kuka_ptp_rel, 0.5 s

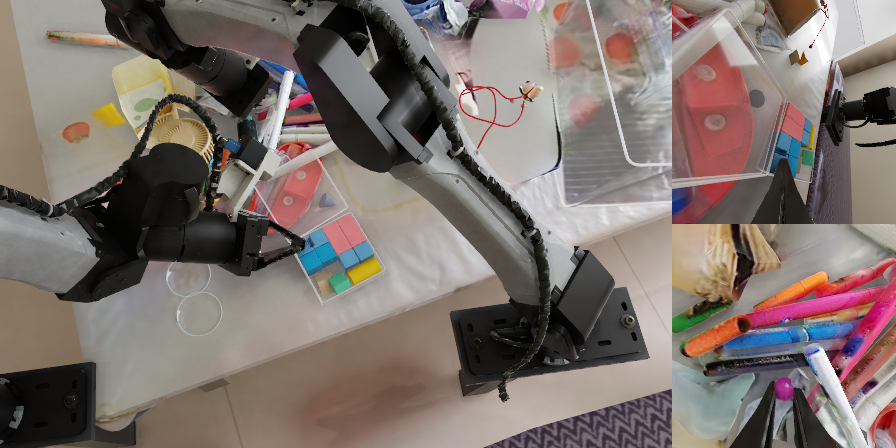R joints 47 147 126 -74 24 98, 369 -9 15, 25 -33 -91, -77 -64 2, 18. L joints -56 100 26 37 28 -39, 142 -36 33, 1 -84 -54, -51 -47 72, 0. Camera -107 -52 700, 37 -5 -93, -14 -99 0

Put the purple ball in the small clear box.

R: PTP_REL {A1 0.80, A2 -14.25, A3 -10.36, A4 -2.58, A5 -0.79, A6 -3.12}
R: GRIP(15.1)
